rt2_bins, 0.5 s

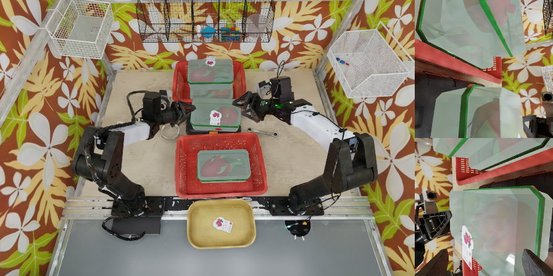R 344 -95 188, 37 76 -53, -3 -57 -82, 73. L 364 104 144, 49 -79 -37, -1 -43 90, 47. Camera -185 27 887, 49 1 -87, 0 -100 -1

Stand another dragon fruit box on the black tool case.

0 121 126 154 66 144 138 71 126 126 129 128 128 126 138
